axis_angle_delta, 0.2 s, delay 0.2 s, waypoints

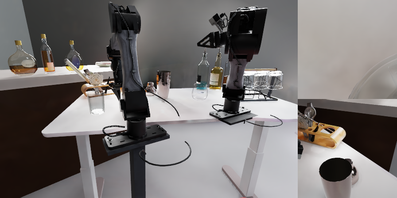R 193 -210 308, 85 49 -21, 50 -87 -1, 92. L 315 178 40, -15 -6 -99, -58 -80 14, 32. Camera -427 393 276, 86 -42 -30, -44 -90 0

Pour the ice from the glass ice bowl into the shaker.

right position: 0.0 0.0 0.0; rotation: 0.80 0.58 -0.15 0.2; gripper: 9.2
left position: -0.4 0.0 -0.2; rotation: -0.39 0.87 0.29 1.8; gripper: 0.0
